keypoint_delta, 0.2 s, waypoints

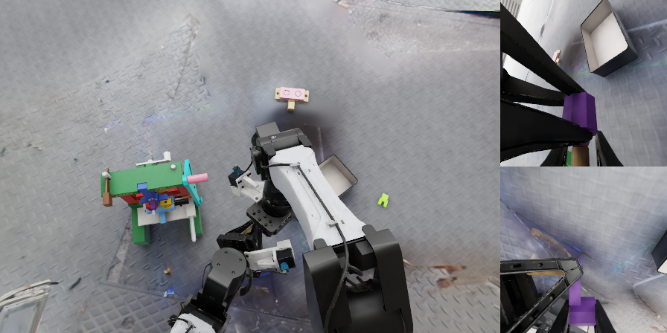R 43 711 136, -7 95 -32, 69 27 67, 22. L 11 737 140, 39 50 77, 28 73 -62, 28. Camera 875, 0 93 36, 100 0 0

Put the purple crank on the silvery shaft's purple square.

R500500501516506514485493484 L500500500492479516509520481
